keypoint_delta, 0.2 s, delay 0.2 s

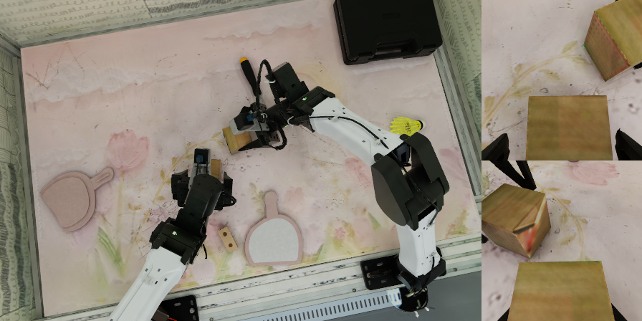R -5 796 176, -80 51 -32, -36 2 93, 59. L -84 782 79, 5 78 62, 100 0 -8, 89. Camera 832, 0 99 15, 100 0 0

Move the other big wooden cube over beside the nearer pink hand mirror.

R555459462472501563510498490 L508431500507515475499515483
